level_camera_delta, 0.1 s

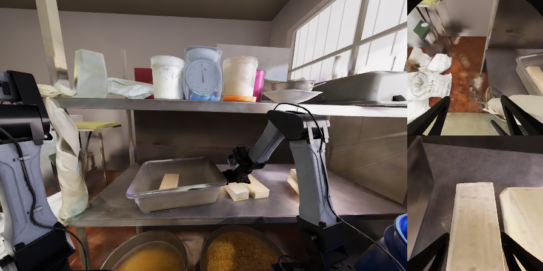R 161 382 699, -16 70 70, 97 0 23, 87. L -617 111 493, -4 56 83, 100 -1 6, 92. Camera 424, 0 19 98, 100 -2 0

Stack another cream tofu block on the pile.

R505458483495500498505 L500500500
